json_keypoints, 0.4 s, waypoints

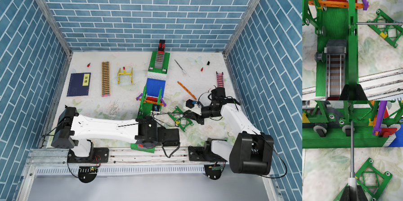R 179 -188 117, 14 77 -62, 98 -19 -2, 11. L 80 -19 183, 51 -12 -85, -19 -98 2, 11. Camera -171 13 890, 49 -3 -87, -1 -100 2
{"right": {"points": [162.3, -280.2, 191.5, 163.7, -184.8, 117.0, 194.5, -190.9, 116.4]}, "left": {"points": [19.4, -4.9, 285.4, 77.5, -34.2, 183.3, 83.3, -3.4, 182.6]}}

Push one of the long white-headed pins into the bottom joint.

{"right": {"points": [167.7, -267.1, 193.4, 175.3, -174.0, 117.4, 194.9, -177.9, 117.2]}, "left": {"points": [19.6, -4.9, 284.6, 79.0, -28.1, 182.5, 82.8, -8.5, 182.2]}}
